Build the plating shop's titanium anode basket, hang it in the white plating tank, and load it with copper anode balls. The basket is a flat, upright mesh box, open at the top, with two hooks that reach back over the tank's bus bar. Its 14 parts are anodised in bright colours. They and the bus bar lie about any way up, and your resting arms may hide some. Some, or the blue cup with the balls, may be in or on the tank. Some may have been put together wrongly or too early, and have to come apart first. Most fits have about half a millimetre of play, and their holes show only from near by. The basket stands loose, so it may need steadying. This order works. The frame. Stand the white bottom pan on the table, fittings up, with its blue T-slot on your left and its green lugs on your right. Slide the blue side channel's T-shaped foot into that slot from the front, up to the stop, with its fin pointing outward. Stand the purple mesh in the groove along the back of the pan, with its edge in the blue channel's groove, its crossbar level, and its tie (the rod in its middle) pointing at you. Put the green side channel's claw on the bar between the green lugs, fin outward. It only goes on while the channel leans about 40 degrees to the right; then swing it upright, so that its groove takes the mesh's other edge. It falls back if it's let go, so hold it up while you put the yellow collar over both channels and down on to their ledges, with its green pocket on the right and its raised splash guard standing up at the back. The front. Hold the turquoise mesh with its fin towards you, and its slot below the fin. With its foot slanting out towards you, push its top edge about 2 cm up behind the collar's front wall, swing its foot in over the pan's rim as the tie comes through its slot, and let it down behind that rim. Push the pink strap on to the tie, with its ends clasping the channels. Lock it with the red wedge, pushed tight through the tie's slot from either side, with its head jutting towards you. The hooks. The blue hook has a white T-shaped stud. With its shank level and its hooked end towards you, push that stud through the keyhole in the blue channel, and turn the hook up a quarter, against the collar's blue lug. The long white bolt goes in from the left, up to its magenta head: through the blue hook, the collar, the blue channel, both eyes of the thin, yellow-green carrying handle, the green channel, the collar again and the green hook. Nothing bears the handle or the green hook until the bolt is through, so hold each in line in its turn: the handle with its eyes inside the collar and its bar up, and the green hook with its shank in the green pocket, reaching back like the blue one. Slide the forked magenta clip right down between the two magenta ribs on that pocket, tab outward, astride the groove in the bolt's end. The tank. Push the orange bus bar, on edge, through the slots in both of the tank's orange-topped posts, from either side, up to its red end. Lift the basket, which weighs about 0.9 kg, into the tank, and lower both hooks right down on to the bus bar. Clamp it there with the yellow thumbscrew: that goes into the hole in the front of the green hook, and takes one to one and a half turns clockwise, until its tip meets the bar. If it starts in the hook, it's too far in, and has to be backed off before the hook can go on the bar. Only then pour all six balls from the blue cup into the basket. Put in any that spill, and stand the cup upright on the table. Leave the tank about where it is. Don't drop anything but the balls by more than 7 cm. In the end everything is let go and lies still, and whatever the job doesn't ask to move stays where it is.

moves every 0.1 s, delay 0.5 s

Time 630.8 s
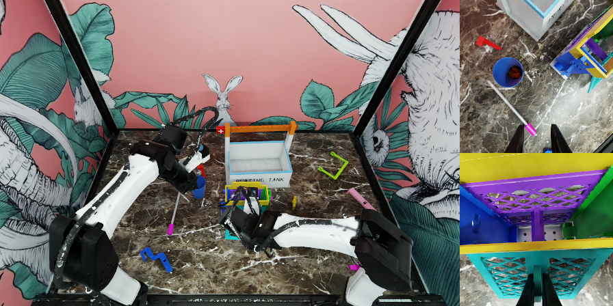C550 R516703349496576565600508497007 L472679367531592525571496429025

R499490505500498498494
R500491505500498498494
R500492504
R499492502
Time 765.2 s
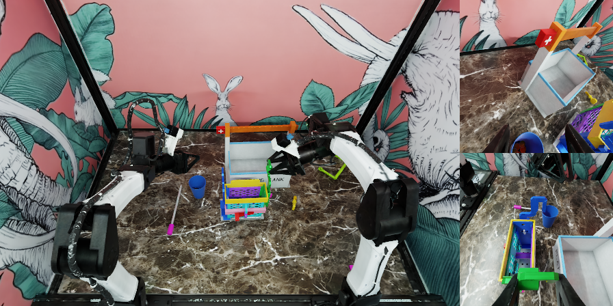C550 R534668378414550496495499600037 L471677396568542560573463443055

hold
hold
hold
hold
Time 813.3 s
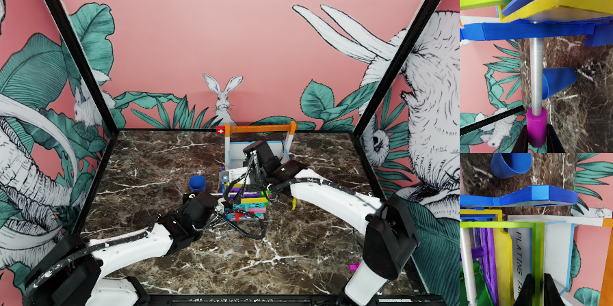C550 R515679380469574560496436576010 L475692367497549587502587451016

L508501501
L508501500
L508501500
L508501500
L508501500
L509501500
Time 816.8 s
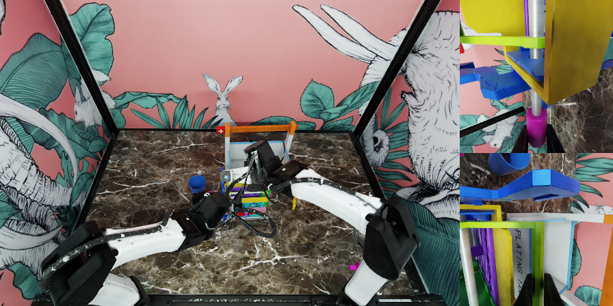C550 R516679380470573561497435576010 L482692367496549587502587451016

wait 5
R501500501501499500516
R500500501501499500516
R500500501500500500513
R503501501
R504501502
R504501502
R504501501
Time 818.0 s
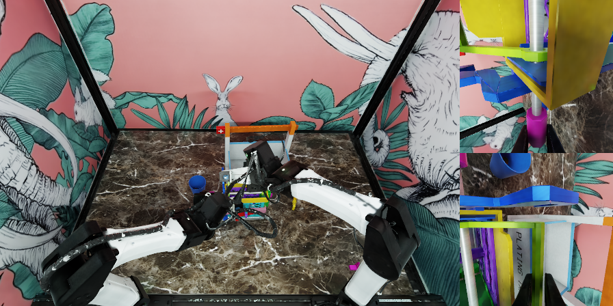C550 R515679380468573560497436576018 L482692367496550587502587450016

R503501501
R503501501
R502501500
R502501500
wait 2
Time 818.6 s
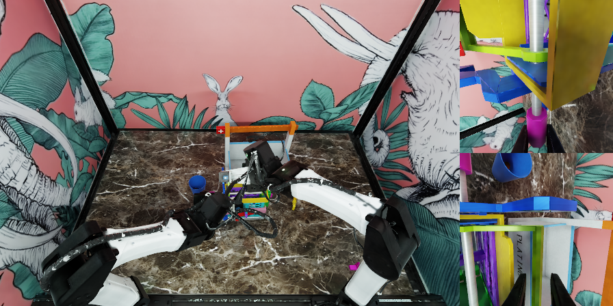C550 R514679380467573560496436576025 L482692367496550587502587450016

hold
R502497496
R504494493
R505489490
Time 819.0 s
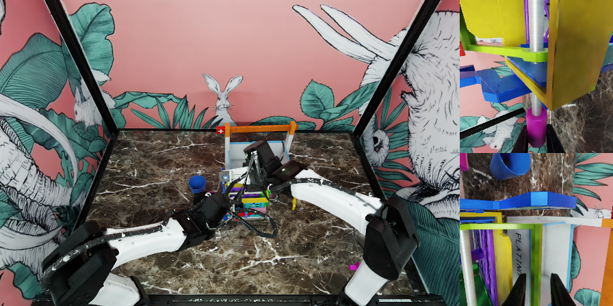C550 R515679380468573561496435576025 L482692367496550587502587450016

R506484489501499501500
R507481492501499502500
R507481495501497503500
R506481505501495506500
R505480514502493508500
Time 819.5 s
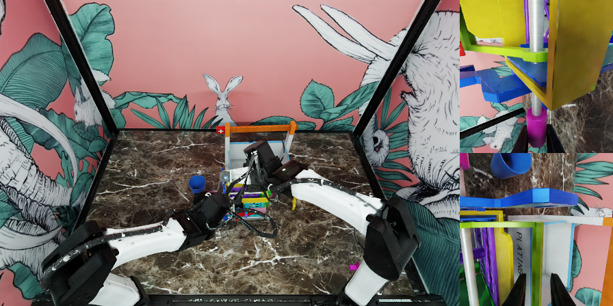C550 R515679379469573560497436576025 L482692367496550587502587450016

R505474523504491511494
R501465528508488514494
R500453532513485516492
R500448533516483517500
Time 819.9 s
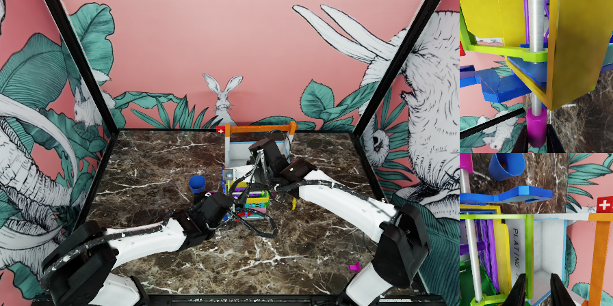C550 R517673378467571562499434575025 L482692367496550587502587450016

R504442533520482516494
R507438533523480515500
R512435530526479513495
R515434526528479512500
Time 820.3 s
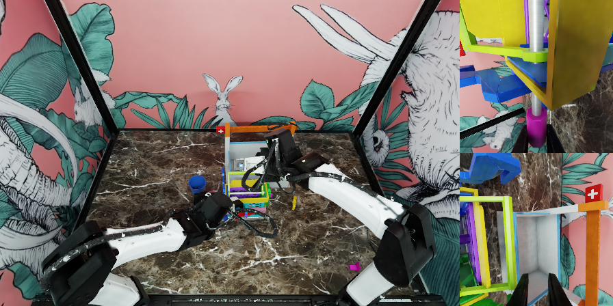C550 R523669385460568561502434575019 L482692367496550587502587450016

R514450522528478509500
R511464518527478506500
R502493514522479504493
R494518511518480502493
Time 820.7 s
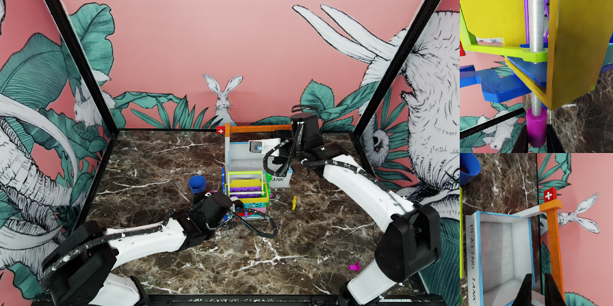C550 R531656396445552565505425565011 L482692367496550587502587450016

R489530507513483501500
R490537504511484500500
R493536501512486501500
R496527500512488501500
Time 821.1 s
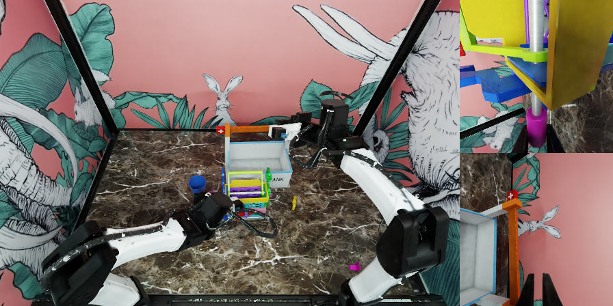C550 R540643403432531567506412547004 L482692367496550587502587450016

R497527498511489501500
R497525497511489501500
R497526494510489500500
R498528494509490500500
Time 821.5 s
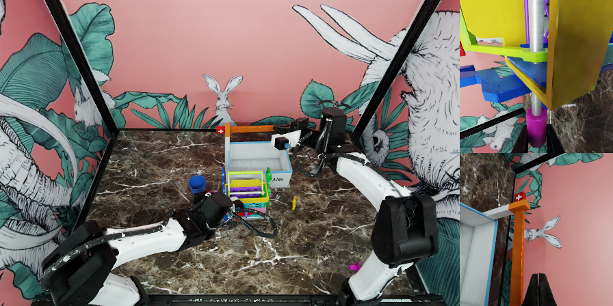C550 R539654405424525559501408540000 L482692367496550587502587450016

R499525493508491500500
R499523492508492500500
R499522491507492500500
R499522491507492500500
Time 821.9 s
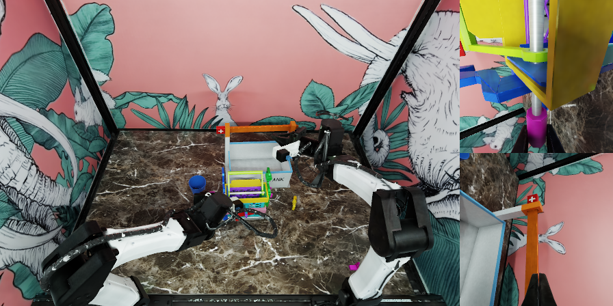C550 R540663404419520555499406534000 L482692367496550587502587450016

R500523490506492500500
R500523489506492500500
R501523488506492500500
R500523487506492500500
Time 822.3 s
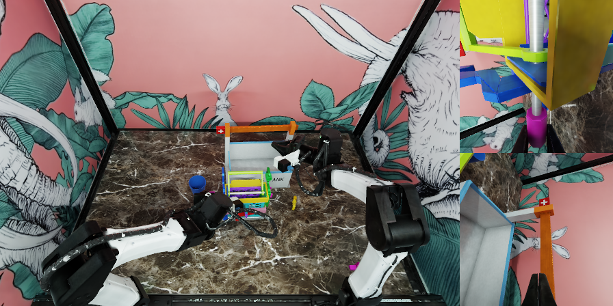C550 R540670402416518551498404529000 L482692367496550587502587450016

R500523486506493500500
R500523485505493500500
R501522485506493500500
R501522485506492500500
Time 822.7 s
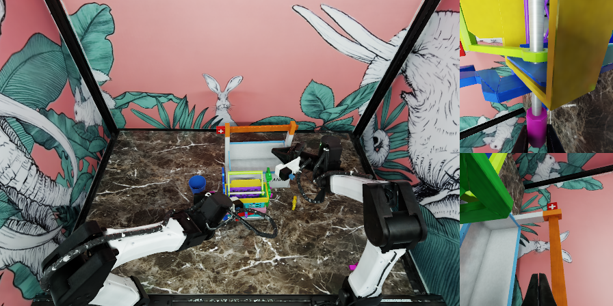C550 R541676399414516548497403525000 L482692367496550587502587450016

R502522483506492500500
R501522482505492500500
R501522479506492500500
R501523477506492500500
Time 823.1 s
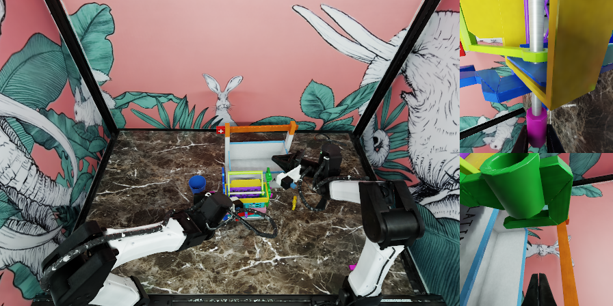C550 R541681396412514545496402521000 L482692367496550587502587450016

R502524474506492500500
R502524473507491500500
R502522472508491500500
R502521471508491500500
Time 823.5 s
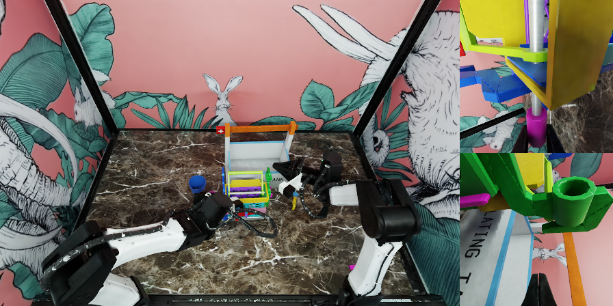C550 R542686391410512542495402518000 L482692367496550587502587450016

R501518470507491500500
R500516471507491500500
R500511479506493500500
R499511482505494500500
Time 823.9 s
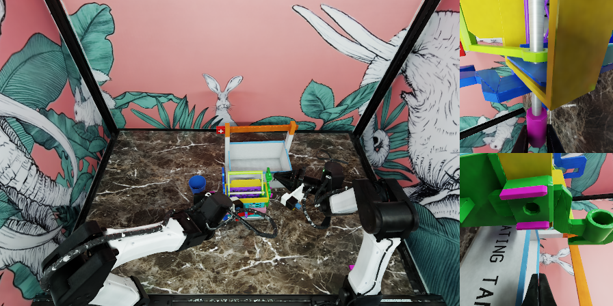C550 R543692384408510538495401513000 L482692367496550587502587450016

R498511483504494500500
R498511485502495500500
R497511486501496500500
R496510487501496500500
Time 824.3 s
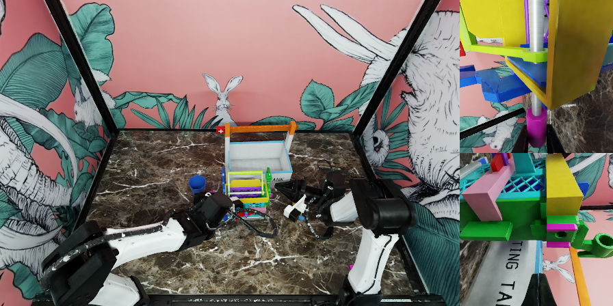C550 R544697377406508533494400508000 L482692367496550587502587450016

R494511488501496500500
R492511489500496500500
R492510491499496500500
R490509492499497500500
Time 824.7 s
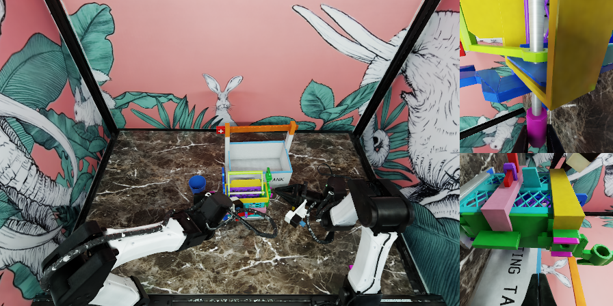C550 R544697373405507530494400504000 L482692367496550587502587450016

R490509493
R490510494497498500500
R492510495497499500500
R495510496497499500500
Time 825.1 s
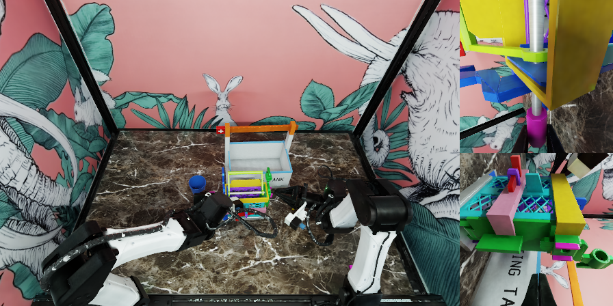C550 R543698372405506530494400501000 L482692367496550587502587450016

R497511496496499500500
R498511496496499500500
R498511496496499500500
R498511496496499500500
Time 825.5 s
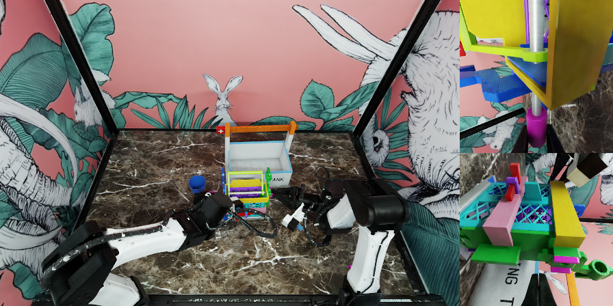C550 R540697370404505528494400499000 L482692367496550587502587450016

R498509496497499500500
R498504497
hold
hold
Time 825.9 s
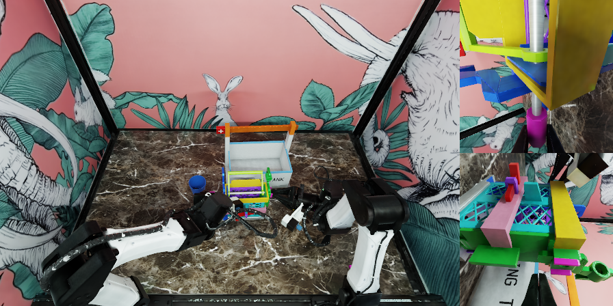C550 R540698371404505528495400499000 L482692367496550587502587450016

hold
hold
R498500499
R495500499
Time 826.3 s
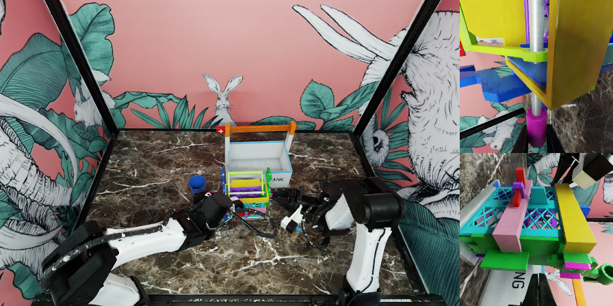C550 R539700370404506527495400502000 L482692367496550587502587450016

R493500498
R492500498
R493500498
R493500499501502499500
R496497500
R499494501
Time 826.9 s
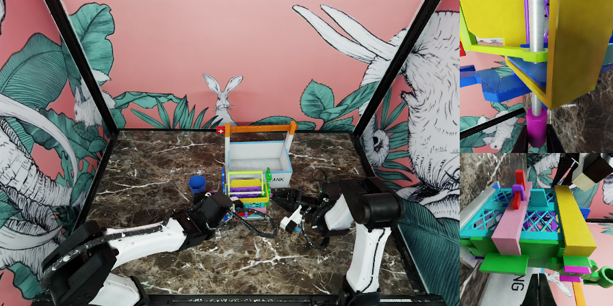C550 R538700369404506527495400502000 L482692367496550587502587450016

R501490502
R501487502
R501485502
R501486501
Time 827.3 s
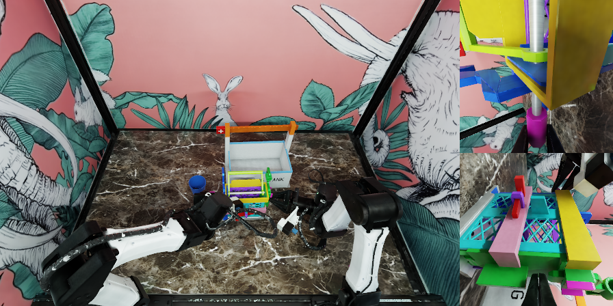C550 R536700368404506527494400503000 L482692367496550587502587450016

R501490501
R501492501
R501493501
R501492501
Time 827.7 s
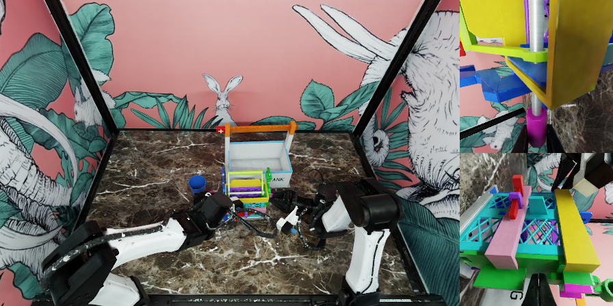C550 R535699368404507528494400503000 L482692367496550587502587450016

R501492501
R501492501
R501493501
R501496501
